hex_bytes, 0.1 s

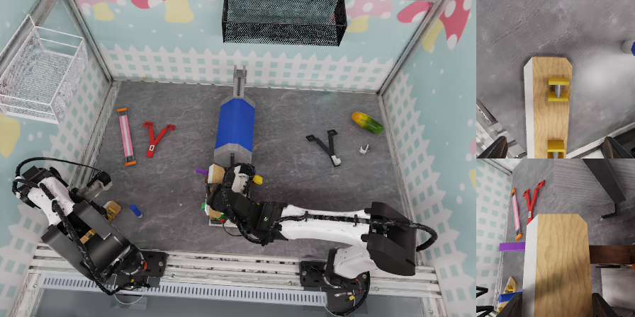R -49 786 339, -48 55 68, 73 68 -3, 56. L -426 866 297, 11 99 12, 84 -2 -55, 77. Camera 944, 1 87 49, 100 -1 0

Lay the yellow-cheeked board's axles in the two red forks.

8008008008057F880CD6B8018038118008008002B3
